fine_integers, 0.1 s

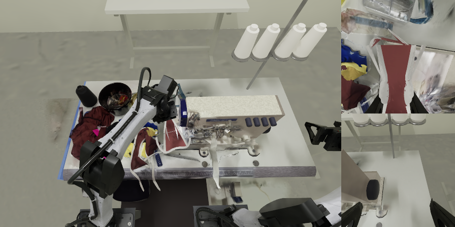R 272 -514 312, 84 -1 -54, -2 -100 -2, 92. L 405 -18 136, 21 -21 -95, 16 -96 25, 34. Camera 57 -20 816, 47 -1 -88, -3 -100 0
27219,-51396,31167,-27514,428,-14990,9180,40519,-1804,13556,28812,2683,2821,3430

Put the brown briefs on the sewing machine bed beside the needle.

27220,-51394,31174,-27516,407,-15009,9180,40747,-1888,12501,28724,2358,1427,1936
